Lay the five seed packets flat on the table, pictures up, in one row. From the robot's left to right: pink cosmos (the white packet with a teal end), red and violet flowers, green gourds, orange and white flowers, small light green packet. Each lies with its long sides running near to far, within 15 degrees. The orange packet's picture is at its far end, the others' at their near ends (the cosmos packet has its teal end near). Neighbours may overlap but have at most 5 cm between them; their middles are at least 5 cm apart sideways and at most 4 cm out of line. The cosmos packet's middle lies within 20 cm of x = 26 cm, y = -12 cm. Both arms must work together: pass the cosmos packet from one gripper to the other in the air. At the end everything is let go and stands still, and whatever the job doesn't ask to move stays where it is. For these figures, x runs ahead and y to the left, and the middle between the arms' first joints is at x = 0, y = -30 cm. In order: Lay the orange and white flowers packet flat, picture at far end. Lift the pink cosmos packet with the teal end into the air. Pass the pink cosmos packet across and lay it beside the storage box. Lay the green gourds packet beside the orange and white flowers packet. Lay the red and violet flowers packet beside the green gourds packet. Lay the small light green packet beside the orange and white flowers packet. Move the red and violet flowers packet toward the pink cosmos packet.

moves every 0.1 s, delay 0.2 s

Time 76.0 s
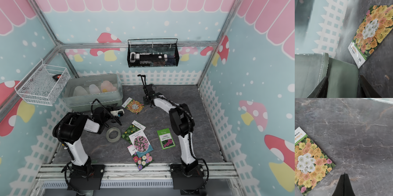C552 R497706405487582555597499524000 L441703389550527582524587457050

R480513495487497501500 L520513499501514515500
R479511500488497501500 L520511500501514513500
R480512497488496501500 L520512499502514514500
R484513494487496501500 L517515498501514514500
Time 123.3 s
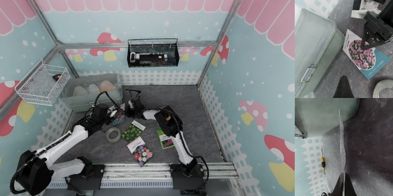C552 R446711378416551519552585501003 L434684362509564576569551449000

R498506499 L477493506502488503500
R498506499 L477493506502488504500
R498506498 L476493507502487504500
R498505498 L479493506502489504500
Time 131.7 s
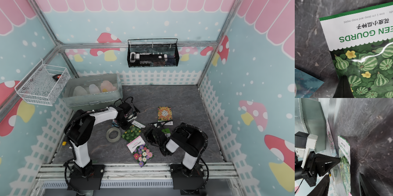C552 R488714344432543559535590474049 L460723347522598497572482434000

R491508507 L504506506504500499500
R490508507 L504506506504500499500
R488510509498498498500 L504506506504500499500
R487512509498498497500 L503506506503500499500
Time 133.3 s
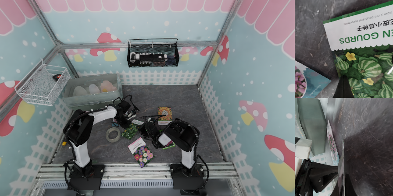C552 R477714354433545559537589474004 L460721350523597499573482434000

R498492502 L499449502503501499500
R499494502 L501451501503501499500
R499490501 L501448501503501498500
R499488500497498499497 L500448498
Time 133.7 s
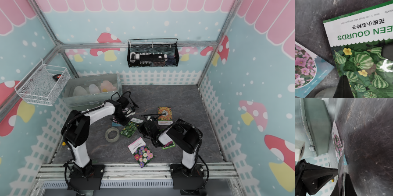C552 R476709355432543559535590475004 L459712351522598498573482434000

R501490500497499498497 L499454498
R511491510497492497497 L499465497
R521494519497485495497 L498477496
R521499516497485495497 L498485496
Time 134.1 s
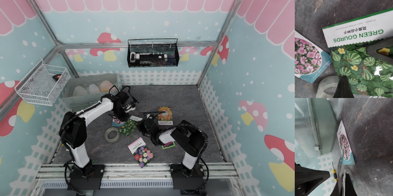C552 R475703356431542559534591476004 L459700352523597499572482433000

R520501513498482495497 L500485499503500499500
R517504508498477495497 L501485501504500498500
R518503511498477495497 L501485502504500498500
R524505518498477495497 L502486503504500498500
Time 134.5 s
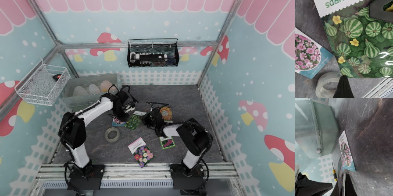C552 R483700366428544553538590478004 L458699350522598497572482433000

R523513514497475494497 L502490503503500499500
R522520509495475494497 L501495502
R524524508494475495497 L507503490500494499500
R524523507494475496497 L514507478500489497500
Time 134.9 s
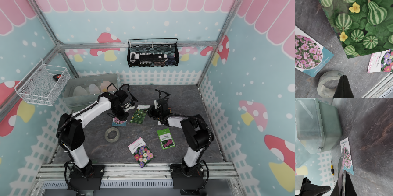C552 R491696377422545544544589488004 L459696351523597500572483433000

R523522506494476497497 L517510472499486496500
R521523503494476497497 L521512468500484495500
R519525498493476498497 L522514470500482495500
R518526496493477498497 L521516469500481495500
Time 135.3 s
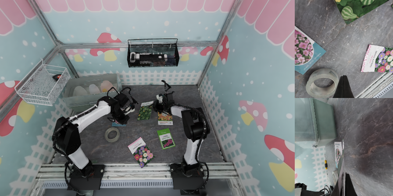C552 R499699387419550531551586496004 L461696343525597501576481438000

R512528488492482500497 L519516469501479495500
R507528480491487502497 L515516472501479495500
R501525476491491503497 L512515476502480495500
R499520481492494504497 L510513485502483496500
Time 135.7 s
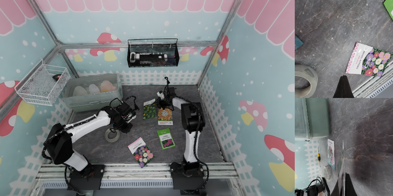C552 R505705392418554518556583506004 L467700329529596502583476450000

R499516485493496504497 L508512489502484496500
R499516486493497504497 L506511492502486497500
R499516486493497504497 L504511492502488498500
R499517486493497504497 L503510494502489498500
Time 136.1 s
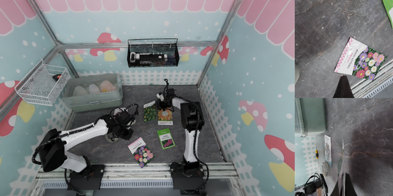C552 R505707390417555514556583507004 L470703321532594506588473462000

R499517486492497504497 L503510496502490499500
R499517485492497504497 L502510496502491499500
R499517485493497504497 L502509496502492499500
R499516486493497504497 L501509496502493499500
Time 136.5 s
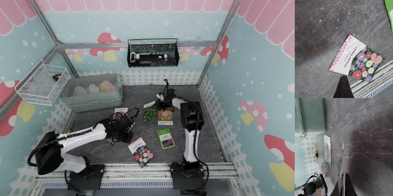C552 R505708390417555514556583507004 L471705318534594509591471469000

R499516486493497504497 L501508497502494500500
R499515486493497504497 L501508499502495500500
R499514486493497504497 L500507501502496501500
R499513486493497504497 L499507502502497501500
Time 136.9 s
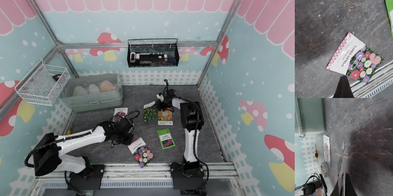C552 R505709390417555514556583506004 L471705315534593510591469474000

R499513486493497504497 L499507502502498501500
R500512487493498504497 L499507502503498501500
R501508490495499502497 L499507502502499501500
R501502495497499501497 L499505502
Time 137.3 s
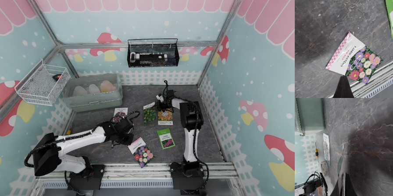C552 R504711388416553511554584505004 L471706315534593511592469475000

R502499499 L500502503
R501498501 L500502502
R501498502 L500502500
R500498503 L499503500
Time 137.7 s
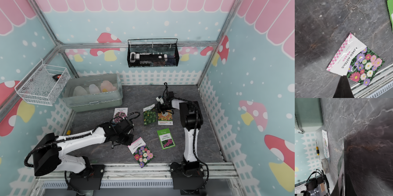C552 R504713385415552508553585503004 L471707316534593513592470475000

R500498503 L499502499
R500498503 L499502499
R500498503 L499502499
R500499502 L500502499
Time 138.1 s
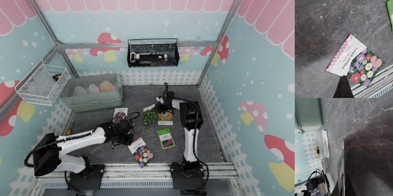C552 R504713385415552508553585502004 L471707316534593513592470475000

L500502499
hold
hold
hold
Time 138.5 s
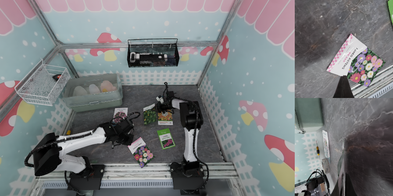C552 R504712386415552508553585503004 L471707316534593513592470476000

hold
R501499501500501500514
R502497501500501500513
R508498501500501500522
R514498500500500500512
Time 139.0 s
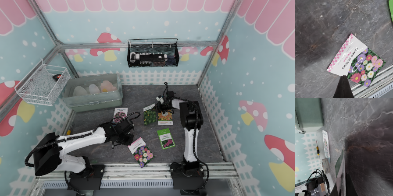C552 R504712386415552508553585503011 L471707316534593513592470476000

R523501500500500500506
R528505499
R530508497
R530509494
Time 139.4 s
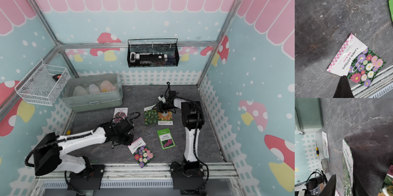C552 R510712387416553510553584503027 L471707316534593513592470476000

R523496493499498501500
R516483493499497502500
R501479479499491503500
R489480465498486503500
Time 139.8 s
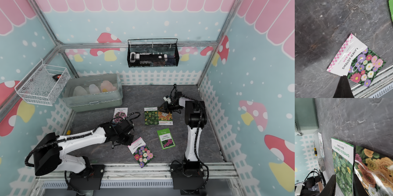C552 R520714388416554510554584502027 L471707316534593513592470476000

R487487465497488503500
R485487460497488503509
R481485456499487503509
R478484448498486504500
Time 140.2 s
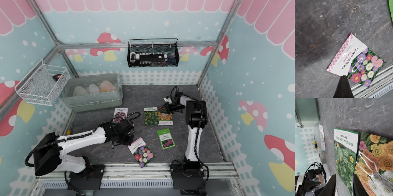C552 R521712382415553502553584505029 L471707316534593513592470475000

R478482445499485504505
R479482446499485504505
R481483446499486504500
R481485445499486503506 L503502493500496499500
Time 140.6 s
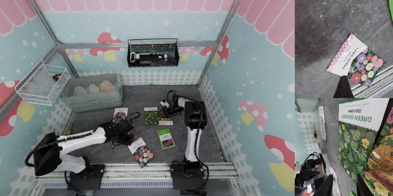C552 R515711369415552490551585511039 L471707316534593513592470476000

R482487444498486503506 L507505486500493498500
R483487446498486503500 L509507481500490497500
R484490446498487503505 L510506482502486496500
R485491445498487503505 L511503485503484494500
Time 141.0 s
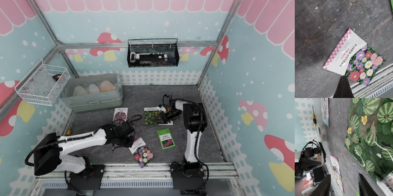C552 R510710354417551478548586517045 L472709311533594511593470477000

R485492445498487503500 L513501486504483493500
R485493446498487503500 L512500488504482493500
R487495450498488503500 L511499490503483493500
R489496455498489503500 L508498494503484493500
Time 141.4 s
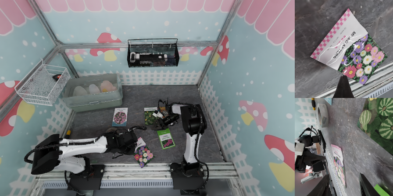C552 R506710339420549466544587523050 L475713302532594514594470486000

R491495463498491503500 L506498497503486494500
R494494474499494502500 L504496501503489495500
R495495478499495502500 L503498505503492495500
R495496480499495502500 L502500507504494496500
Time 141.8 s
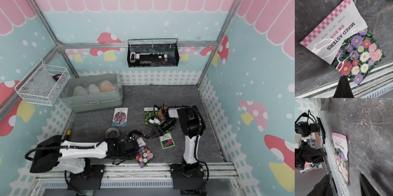C552 R503712327424547456540588525050 L477714297533593517594467496000

R495498479499494502500 L501502507504496497500
R496498479499494502500 L502501506503497497500
R497499480498495502500 L503501506503498497500
R498500481497496501500 L502502506503498498500
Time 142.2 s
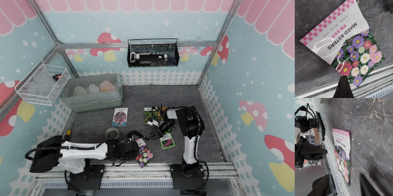C552 R501712323426547452538588529050 L478715297534592519594465500000

R498501480496496501500 L501503505503498498500
R498502480496496501500 L501504505503498499500
R498501482496496501500 L500504505503498499500
R499500484495498500500 L501502505503498499500
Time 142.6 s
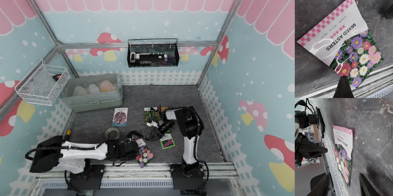C552 R500713321427547450535588531050 L478716297535591520593464500000

R500499486495499500500 L500501505503498499500
R500499487495499500500 L500500505503499499500
R500498487495499500500 L500500505
R500498487495499500500 L500501505
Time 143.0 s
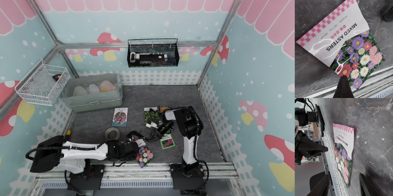C552 R500713320428547449534588532050 L478716297535591520593464501000

R500498489495499500500 L500500505
R501498492496500499500 L500499504
R501498496 L500499502
R501499497
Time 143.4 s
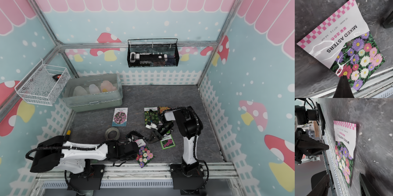C552 R500713317428545447534589531050 L478717298536591522593463501000

hold
hold
hold
hold
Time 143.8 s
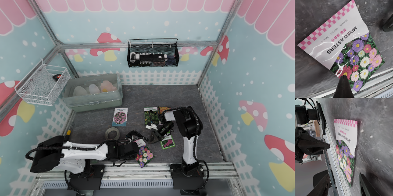C552 R500713317428545446534589529050 L478717298536591523593463501000

R499502500 L501509500
R498504499 L502519500
R498506499 L502525500
R497507500 L503525500
R497507502 L506515501
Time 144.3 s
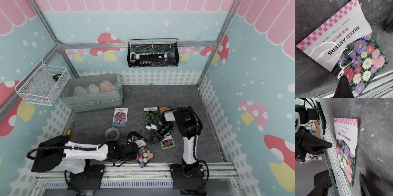C552 R500713316429544446535590528050 L478720298535591523593464501000

R496508502 L507508501
R496507502 L502508500
R497506502 L498508499
R497505502 L496508498498500503500
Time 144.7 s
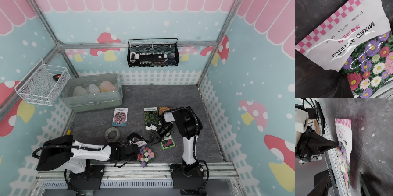C552 R499714315429545445535590528050 L480724299537590524592461500000

R497505502 L495508497498500504500
R495503501 L495507497498500504500
R494501500 L495507497498500504500
R491500499 L494506497498500504500
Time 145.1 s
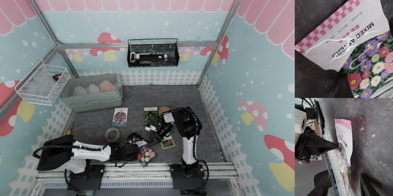C552 R499715314429545445535590527050 L480724299539589524592460500000

R490499499503501502500 L494506497498500504500
R487497498504501502500 L494506497498500504500
R485495499505502502500 L494506497498500504500
R481495499505502503500 L494506497498500504500
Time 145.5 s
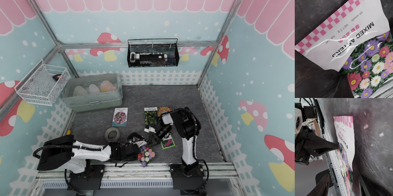C552 R497716311430544444536590525050 L480724299539589524592460500000

R479496498505502503500 L494506498498500504500
R477497498505502503500 L494505498498500503500
R477498498505502503500 L494505497498500503500
R479497502505503504490 L495505497498500503500
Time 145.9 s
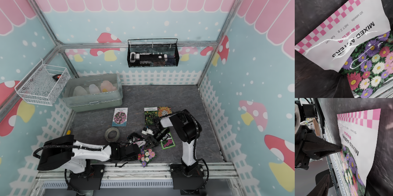C552 R493716307431544443537590526050 L481724299539589524592460500000

R482498505505503504490 L495504497498500503500
R486497508505503504475 L495503497498500503500
R488495509505502504481 L494502496498500503500
R488491509503503504468 L494495496498501503500
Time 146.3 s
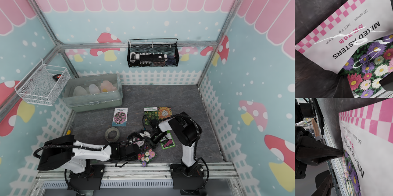C552 R489717304431546444537589527036 L481724299538589524592461500000

R489489507499503503476 L494489495
R490484505495505501489 L492478492
R493485505495504499490 L489467489
R494487505498503499491 L492466491
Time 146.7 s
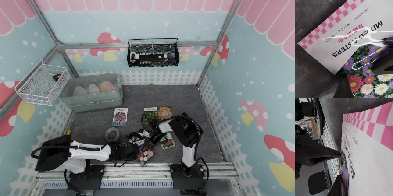C552 R487716305430546446533589533010 L479722299535590524593464501000

R497487507501502499492 L501455494500500495500
R499485509503501500492 L506450498500500495500
R499485510504501501492 L507454499500500495500
R500480514506501502492 L507450499500500495500
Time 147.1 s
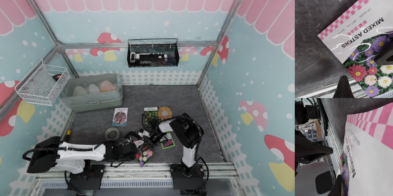C552 R487713304429543444535590525009 L474715297531592522595468501000

R501477514507500502492 L504450499500500496500
R501478515507500503492 L503454499500500496500
R497481528507505502492 L510467501501498490514
R495484539507510500492 L515483503500496486507
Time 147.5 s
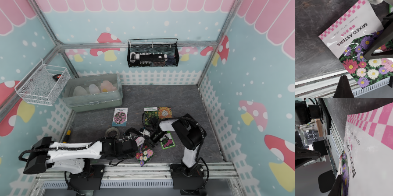C552 R487709304429543444536590523009 L476703297532592522595467501000

R491486551507513500492 L522492505500495484510
R489486557508514500492 L529493507501495481500
R489489558508513499492 L535491508501495480500
R489494558508513498492 L538491510501495479509
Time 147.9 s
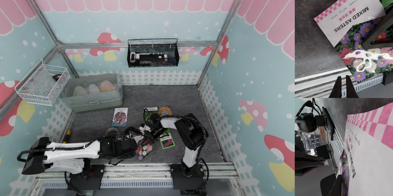C552 R486704312425543450538590520009 L477701297535591523593463504010

R490498559506513497492 L539491511501495479509
R491501557506513497492 L538490512501495479505
R491501559506513497492 L539488512501495479509
R491501561507513497492 L540488513501495478509
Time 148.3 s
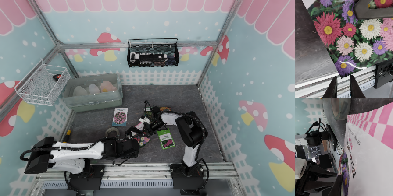C552 R483702327420545459542589517009 L484704299543587524588454508021

R490501561508513497492 L539487512501495478505
R491502562508514498492 L539487513502494478510
R491502563508514498492 L539486513502494478510
R491502564508514498492 L539485513502495478505
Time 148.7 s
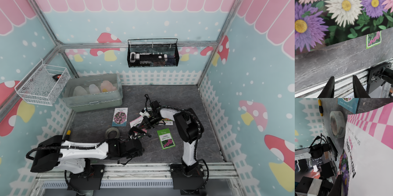C552 R480702340418547468545588512009 L492708301551582526583445512032

R491503566508514497492 L538485513502495478509
R491503565509515497492 L539484514502494477509
R492504564509515497492 L538484514502494477505
R494505560509515498492 L537484515503494477500
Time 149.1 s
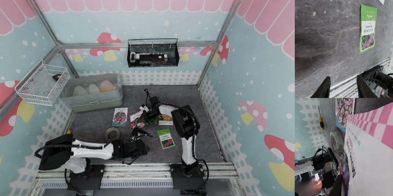C552 R477704355416549477549587506008 L499711303558576528576436516045

R495504556509515498492 L536482515503494477500
R496503551509514498492 L534481515503494478500
R497501545509512499492 L529478514503494480500
R498501538510509500492 L527477514503495481500
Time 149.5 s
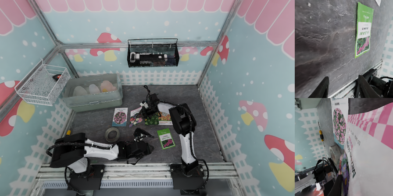C552 R475707366415551486552586501008 L507715305565570530568429519048

R500502532510507500492 L524478513504495483500
R501502528510506500492 L522480512503495484500
R501503526510505500492 L520480511503496485500
R501503525510505500492 L520479511503496485500
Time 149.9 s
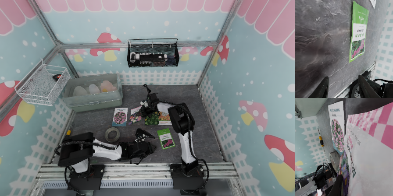C552 R474709370415552490552585498008 L511716307569564533561424521048

R502505523509504500492 L520479510503496485500
R502506522508504500492 L519480510503496485500
R503505521508504500492 L517478509503497486500
R503502521509504500492 L515476508503497487500
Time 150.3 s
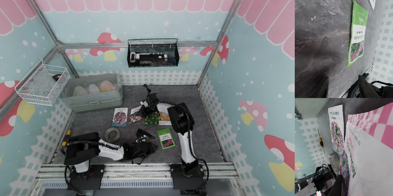C552 R474710371415552491552585498008 L514718308571561534557421523048

R503500521509504500492 L513474508503498489500
R503500521509504500492 L511476507503498490500
R503500520508504500492 L510477507503498491500
R502500518507503500492 L510477507503498491500
